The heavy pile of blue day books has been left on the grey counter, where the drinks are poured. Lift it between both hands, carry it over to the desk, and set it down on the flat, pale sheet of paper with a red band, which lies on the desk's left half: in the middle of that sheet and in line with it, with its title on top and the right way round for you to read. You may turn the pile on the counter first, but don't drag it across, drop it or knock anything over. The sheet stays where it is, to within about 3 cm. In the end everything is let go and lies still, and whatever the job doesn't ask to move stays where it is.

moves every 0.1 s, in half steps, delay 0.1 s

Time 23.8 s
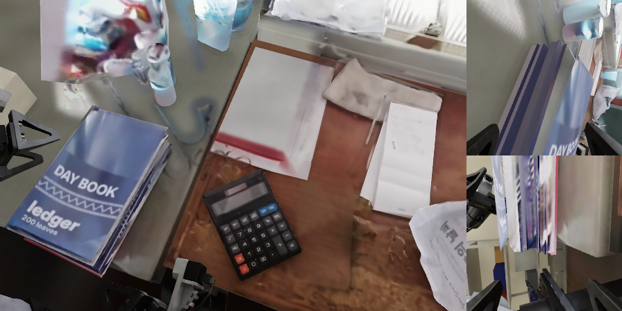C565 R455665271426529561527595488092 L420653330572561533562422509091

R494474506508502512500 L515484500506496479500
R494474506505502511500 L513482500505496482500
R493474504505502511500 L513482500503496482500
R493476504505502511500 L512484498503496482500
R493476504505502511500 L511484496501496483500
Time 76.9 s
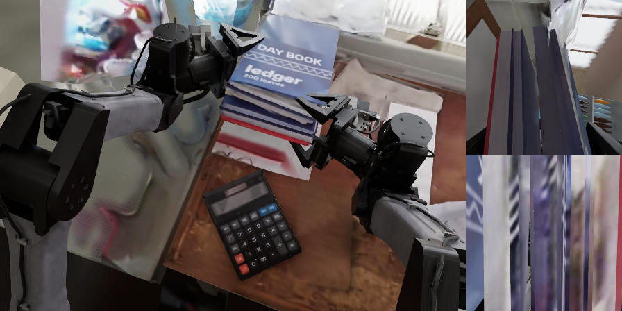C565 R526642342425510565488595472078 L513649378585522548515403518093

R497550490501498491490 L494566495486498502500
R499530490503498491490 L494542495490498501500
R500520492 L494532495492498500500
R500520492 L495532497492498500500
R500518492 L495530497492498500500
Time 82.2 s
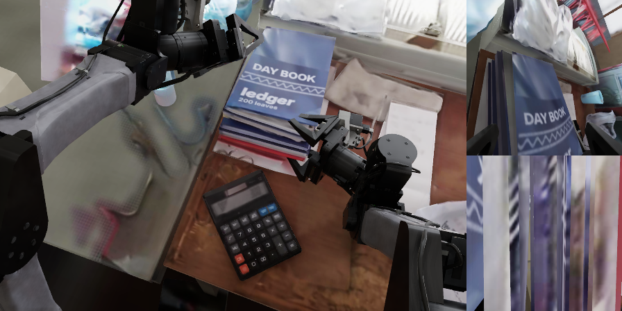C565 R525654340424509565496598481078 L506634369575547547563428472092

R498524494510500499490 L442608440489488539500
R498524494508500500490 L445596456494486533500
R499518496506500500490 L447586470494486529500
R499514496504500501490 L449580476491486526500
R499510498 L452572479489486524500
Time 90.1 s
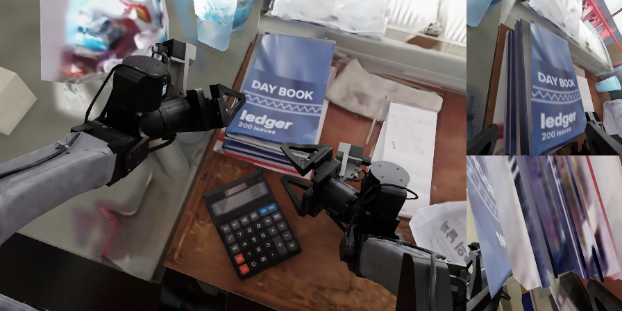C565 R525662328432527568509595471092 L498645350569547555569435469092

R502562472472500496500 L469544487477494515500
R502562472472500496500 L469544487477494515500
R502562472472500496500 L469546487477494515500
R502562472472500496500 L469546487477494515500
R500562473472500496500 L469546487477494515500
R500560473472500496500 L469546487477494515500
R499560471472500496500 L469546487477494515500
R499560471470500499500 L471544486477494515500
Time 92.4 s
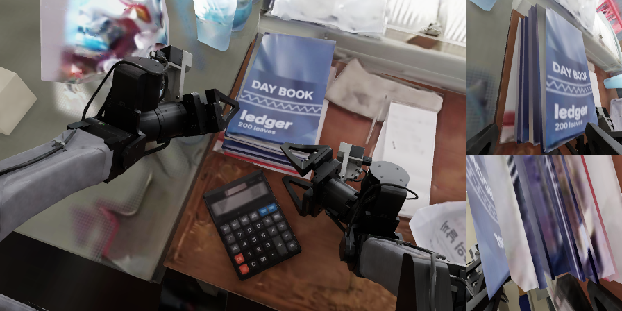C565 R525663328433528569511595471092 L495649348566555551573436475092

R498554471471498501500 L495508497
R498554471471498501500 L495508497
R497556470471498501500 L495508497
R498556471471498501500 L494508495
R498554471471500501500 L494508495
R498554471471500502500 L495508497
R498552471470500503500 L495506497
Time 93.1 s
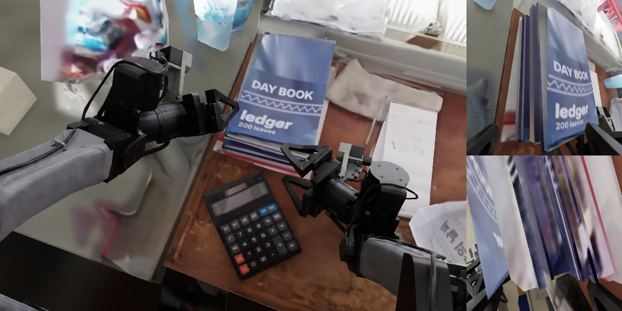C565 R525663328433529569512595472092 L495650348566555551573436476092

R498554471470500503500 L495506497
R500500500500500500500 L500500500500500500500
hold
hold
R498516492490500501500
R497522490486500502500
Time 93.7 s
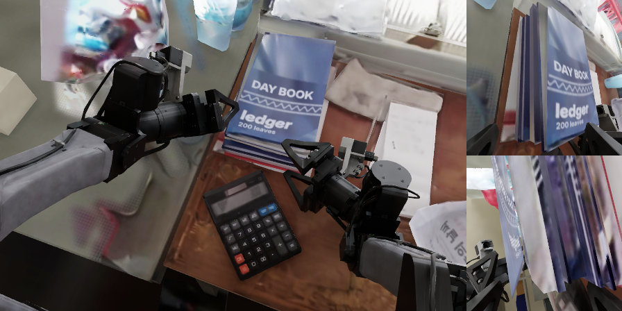C565 R526660329434525571513597478092 L494650348566556551573436476092

R496524489484500503500
R496524489484500503500
R498520480484500503500 L496490499
R499514469484500503500 L493480496
R502494458484500503500 L480456489
R503476447484500503500 L471440482
R506452444482500503500 L461428474
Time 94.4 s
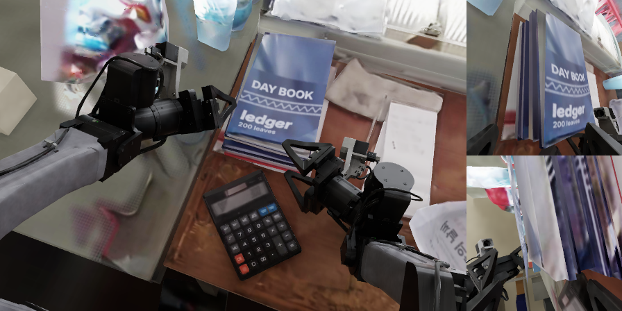C565 R526656327434523572513597480092 L492645348565555553573436476092

R507444439478498505500 L456426465494504502500
R505446440473496506500 L459440460490506501500
R502454439468494506500 L466452456488508502500
R496482447466494506500 L479476458485510500500
R493494458466494506500 L491494463485510500500
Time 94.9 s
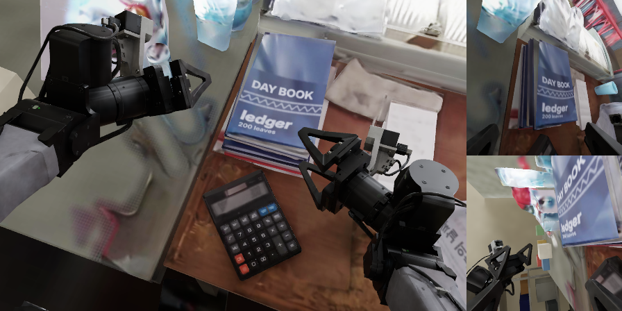C565 R529635321436521574514598485092 L483627346563552558574438475092

R493516469471494507500 L501508470485510500500
R492530475471494507500 L507514475487510500500
R493534477475494506500 L509510481491508497500
R494530479478494505500 L510506484493508496500
R494526481480494504500 L508504485493508496500
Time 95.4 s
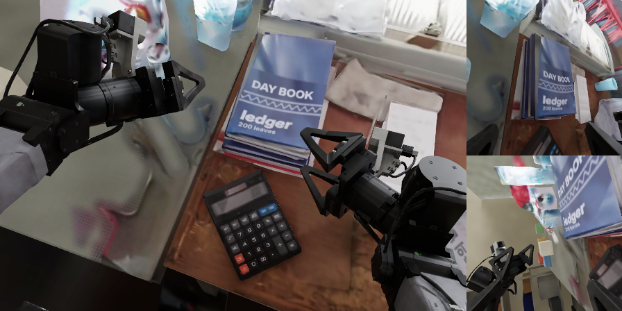C565 R529632319436524573513597479092 L481626344563555555575438477092

R495524483482494503500 L509504487493508496500
R495522483483494505500 L509504487495508497500
R495522483483494505500 L510504486495508497500
R495522483483494505500 L510504486495508497500
R495522483483494505500 L510504486494508495500
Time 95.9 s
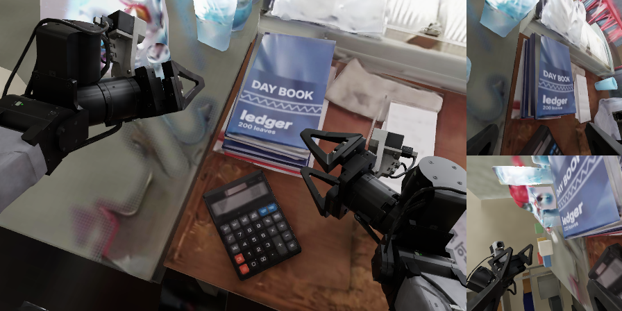C565 R529633319436524573513597479092 L481626344563555555575438477092

R495522483482494503500 L510504486494506495500
R493522483482494503500 L510504486494506495500
R493522483482494503500 L510504486494506495500
R493520483485494505500 L510504486494506495500
R493520485485494505500 L510504486494506495500
R493520485485494505500 L509504489495506497500
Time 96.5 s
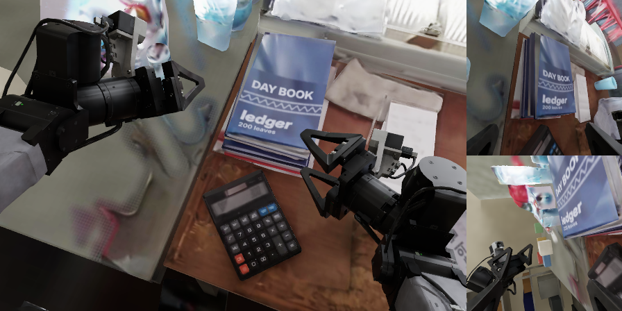C565 R529633319436525573513597478092 L481626343564555554574438476092

R493520485485494505500 L507506489495504497500
R493520485485494505500 L506506492
R493520485485494505500 L505506494
R495520485484496503500 L503506495
R496520487484496503500 L503506495
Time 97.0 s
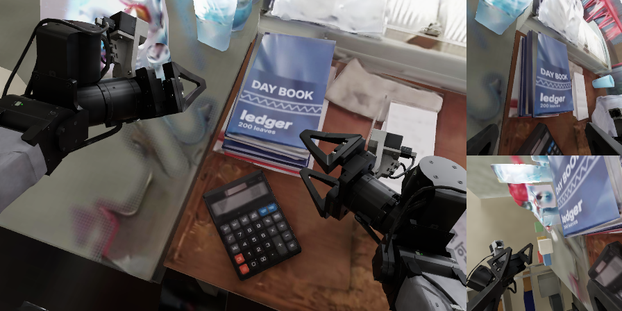C565 R529633318435525572512597478092 L482626343565555553573437476092

R496520489486498502500 L503506495
R497516490488498502500 L503506495
R497516490490498503500 L503506495
R498514492490500503500 L503506495
R498514492490500503500 L503506495
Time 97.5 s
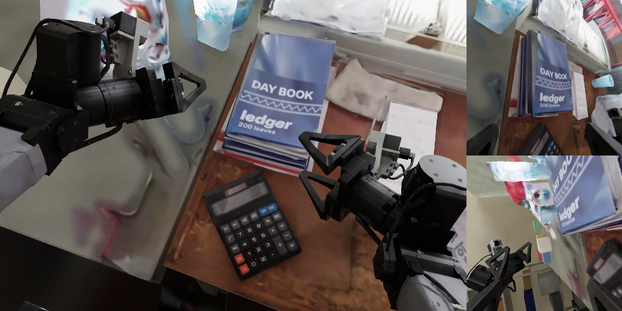C565 R528634318434526570512596476092 L482626343565555552573436476092

R500514492490500503500 L501506498
R500514492490500503500 L501504498
R498514492490500503500 L501504498
R498516492490500503500 L501504498
R498516492490500503500 L499504498
R498514492490500503500 L499504498
R498514492490500503500 L501504498
R498514492490500503500 L501504498
R498514492490500503500 L501504498
R498514492490500503500 L500504500
R498514492490500503500 L499504498
R498514492492500502500 L500504500
R498510494494500502500 L502504499
R499506496 L501504498
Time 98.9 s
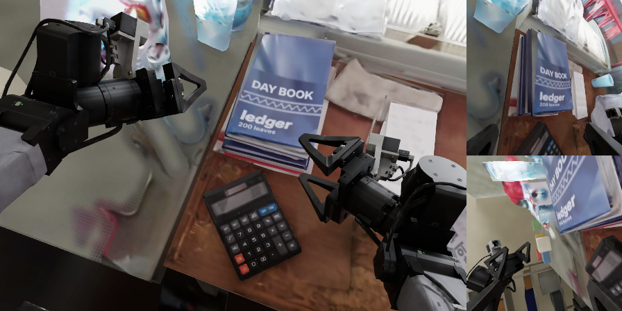C565 R528635317434527570512596474092 L482626342565555552573436476092

R499506496 L500504500
R499506498 L500504500
R499504498 L500504500
R499504498 L500504500
R499504498 L500504500
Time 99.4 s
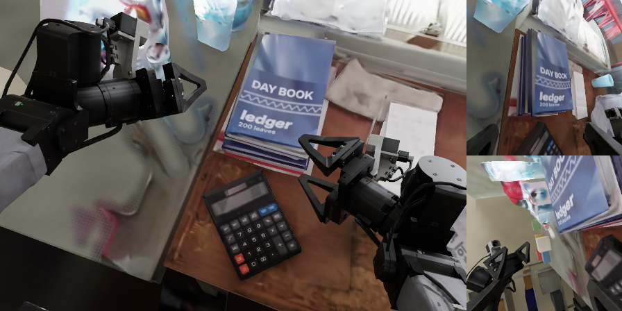C565 R528635317434528569512596473092 L482626342565555552573436476092

R499504498 L500504500
R499504498
R499504498 L500504500
L500504500
R499504498
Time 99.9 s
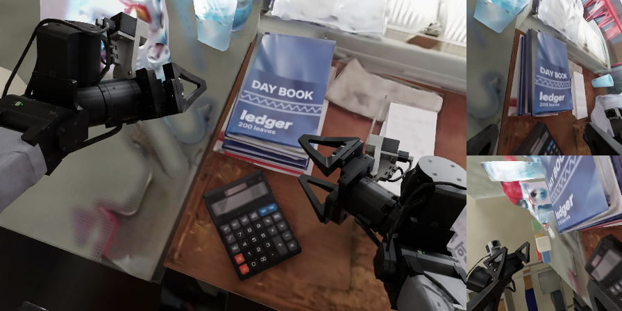C565 R528635317434528569512596473092 L482626342565555552573436476092

hold
R499504498
R499504498
R499504498
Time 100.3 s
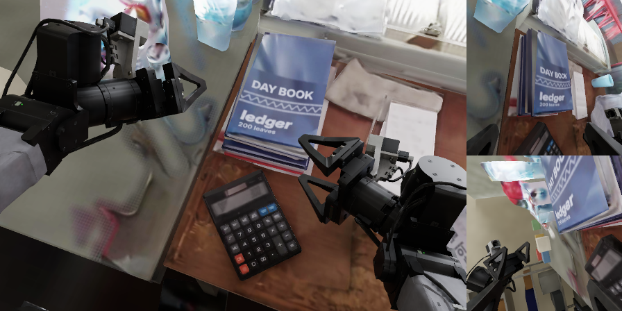C565 R528635317434528569512596473092 L482626342565555552573436476092

done
